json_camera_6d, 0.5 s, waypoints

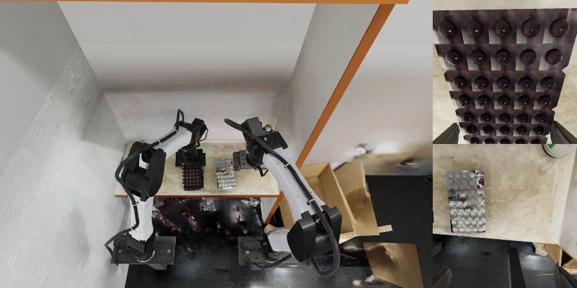R 124 76 858, -3 30 95, 100 -7 5, 91. L -108 99 1014, -2 59 81, 100 -3 4, 78. Camera 1310, 1 -57 -82
{"right": {"position": [0.124, 0.076, 0.858], "rotation": [-0.077, -0.952, 0.295, 0.997, -0.065, 0.049], "gripper": 0.091}, "left": {"position": [-0.108, 0.099, 1.014], "rotation": [-0.051, -0.808, 0.588, 0.999, -0.032, 0.042], "gripper": 0.078}}

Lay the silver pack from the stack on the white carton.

{"right": {"position": [0.122, 0.075, 0.859], "rotation": [-0.078, -0.950, 0.304, 0.997, -0.066, 0.047], "gripper": 0.092}, "left": {"position": [-0.102, 0.108, 1.023], "rotation": [-0.038, -0.810, 0.585, 0.999, -0.018, 0.039], "gripper": 0.067}}
